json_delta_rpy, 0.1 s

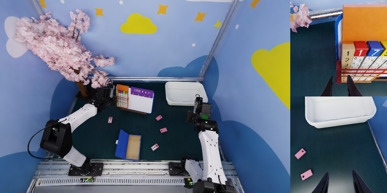R 266 -357 213, 65 -13 -75, -21 -98 -1, 38. L 444 173 167, 76 -18 -63, -23 -97 -1, 23. Camera -135 -51 894, 63 -1 -78, 0 -100 1

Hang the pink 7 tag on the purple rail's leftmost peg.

{"right": {"grip": 0.40}, "left": {"position": {"x": -5.6, "y": 1.4, "z": 3.6}, "grip": 0.25}}
